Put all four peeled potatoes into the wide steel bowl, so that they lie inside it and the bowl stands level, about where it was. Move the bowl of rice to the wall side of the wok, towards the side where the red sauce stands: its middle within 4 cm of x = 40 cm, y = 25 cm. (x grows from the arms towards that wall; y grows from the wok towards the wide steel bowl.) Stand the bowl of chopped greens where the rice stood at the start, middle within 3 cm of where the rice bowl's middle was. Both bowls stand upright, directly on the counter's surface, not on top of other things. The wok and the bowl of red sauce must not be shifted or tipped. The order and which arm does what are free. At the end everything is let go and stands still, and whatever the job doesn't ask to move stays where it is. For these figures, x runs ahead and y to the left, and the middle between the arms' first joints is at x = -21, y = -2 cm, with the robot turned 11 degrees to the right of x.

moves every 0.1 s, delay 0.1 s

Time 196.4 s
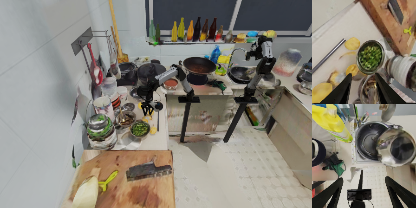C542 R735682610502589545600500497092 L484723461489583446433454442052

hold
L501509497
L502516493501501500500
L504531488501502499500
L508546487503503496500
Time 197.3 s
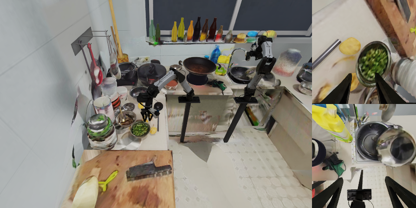C542 R735682610502589545600500497092 L482736456489582444433452443052

L505523499504502498500
L507517500504502498500
L507511500503501499500
L507509500503501499500
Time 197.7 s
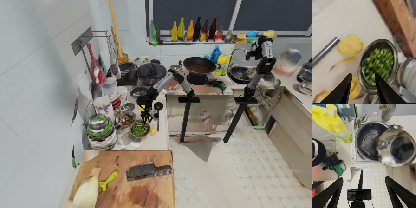C542 R735682610502589545600500497092 L482741455489583445432453443052

L507509500503501499500
L507509500503501499500
L505507500
L503504500
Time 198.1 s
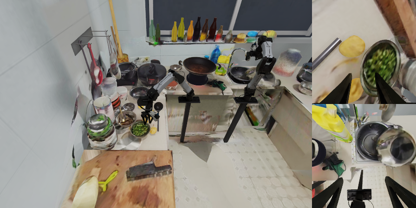C542 R735682610502589545600500497092 L483743455490584447431455443052

hold
hold
hold
hold
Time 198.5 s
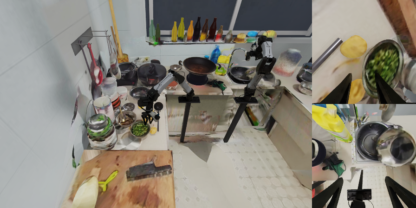C542 R735682610502589545600500497092 L484744455489585448431456443052

hold
L500500500499500500493
L500501500499500500493
L500500500500500500460
L500499500500500500460
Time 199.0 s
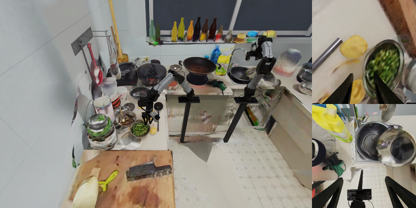C542 R735682610502589545600500497092 L484745455489585448431456443037

L499498500499500500472
L500498500500500500490
L500498500500500500490
L500499500500500500490
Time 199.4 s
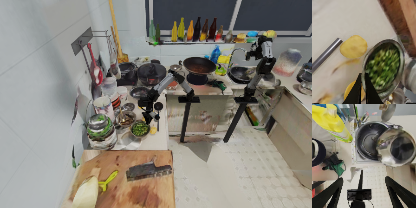C542 R735682610502589545600500497092 L484745455489584448431456443010

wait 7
L501493499
L502488498
L501480497
L501472496
L499465495497500503490
L497459494496500504490
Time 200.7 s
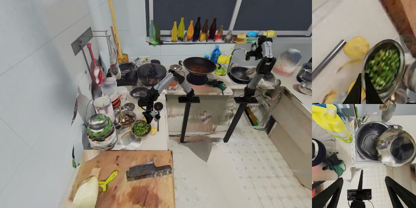C542 R735682610502589545600500497092 L486743456492586450429460442010

L495457493496499505490
L493454492494499507490
L491458490493499508490
L492463491493499508490
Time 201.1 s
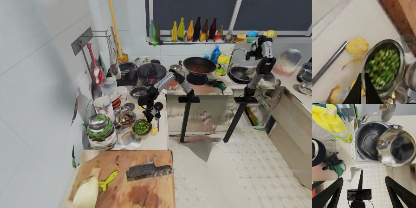C542 R735682610502589545600500497092 L487741457495588453427464441010

L492464492493499508490
L492464491493499508490
L492464491493499508490
L492464491493499508490
L493467492494499507490
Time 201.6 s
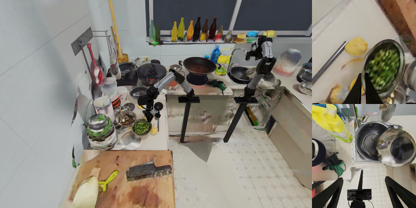C542 R735682610502589545600500497092 L486739457494587452428463442010

L495475494495499506490
L497488496497499503490
hold
L502506500
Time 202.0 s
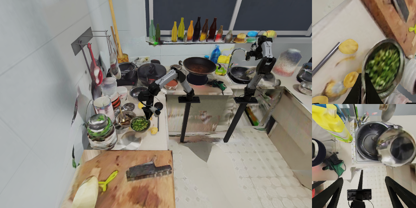C542 R735682610502589545600500497092 L484730455488584447431455444010

L502506500
L502506500
L502506500
L501506500
L501506500
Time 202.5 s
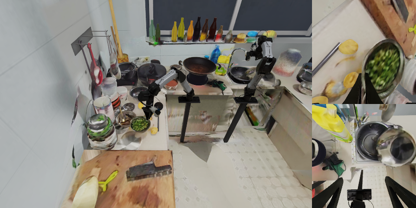C542 R735682610502589545600500497092 L484730455488584447431455444010

L501506500
L501506501
L501506501
L504502507501503499490
L507499514501506499490
L515491528501513499490
L519475539500520500490
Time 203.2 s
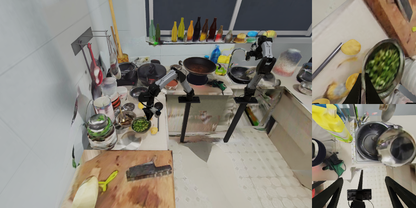C542 R735682610502589545600500497092 L487733456490585448429457444010

L520463551499527503490
L521462559499532504490
L522474568501535502490
L521486572502537501490
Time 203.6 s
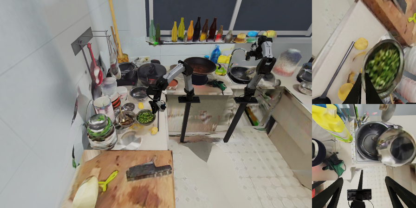C542 R735682610502589545600500497092 L497725469478584450420455460010

L521495573503538500490
L521498573502538501490
L521500573502538501490
L521501573502538502490
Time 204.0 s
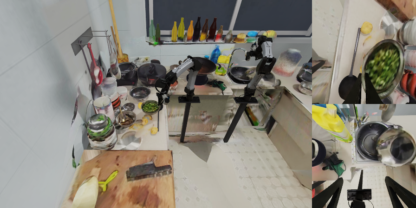C542 R735682610502589545600500497092 L508722490465584460411456486010

L522504573503538502490
L524507574503538501490
L524509575503538501490
L524508575504538501490
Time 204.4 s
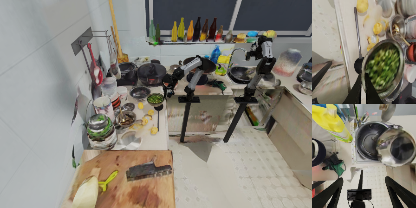C542 R735682610502589545600500497092 L518723509454584472411456515010

L522508568504535501490
L519508562504532501490
L513507550504526501490
L510507540505520501490
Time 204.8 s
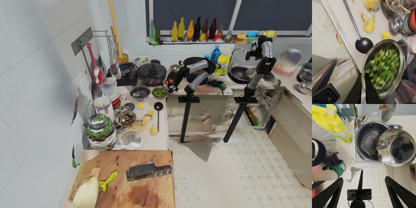C542 R735682610502589545600500497092 L526724527448584487420457541010

L505506528505514500490
L503506520505510500490
L501505516505508499490
L501505515505508499490
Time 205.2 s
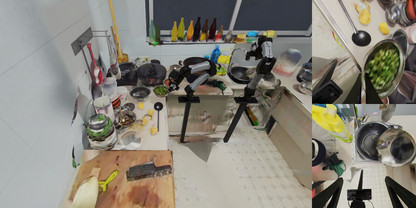C542 R735682610502589545600500497092 L528724532446584491424456547010

L501505515505508499490
L501505515505508500490
L500504513504506500490
L500503510503504500490
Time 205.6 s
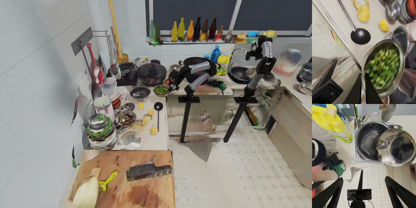C542 R735682610502589545600500497092 L528725534446584495425456549010

L500500506502502500490
L500500502
L500500501
hold
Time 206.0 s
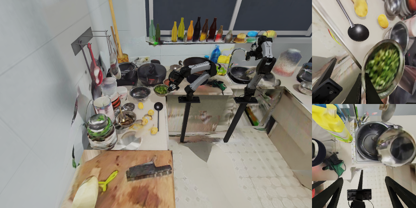C542 R735682610502589545600500497092 L528726536446584498427455551010

hold
hold
hold
L500510499
L500519499
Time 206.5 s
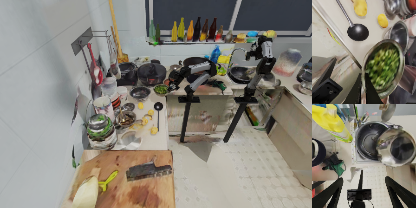C542 R735682610502589545600500497092 L528726536446584498427455551010

L501532499
L501539499
L501535499
L502529499
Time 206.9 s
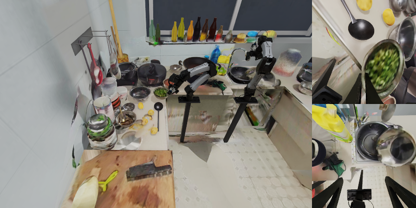C542 R735682610502589545600500497092 L528737536446584498427454551010

L501522499
L500520499
L501514499
L501507499
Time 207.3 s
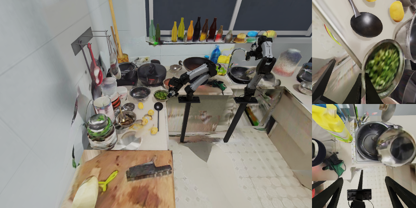C542 R735682610502589545600500497092 L528744536446584498427454551009

L500502499
L499501499
L499501499
L499501498
L500501498
L500501499
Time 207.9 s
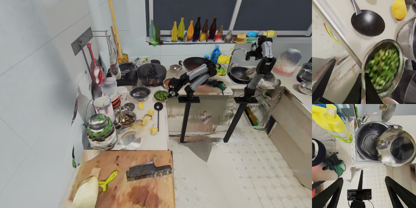C542 R735682610502589545600500497092 L528745536446584499427454551009

hold
L501501499
L501501499
hold
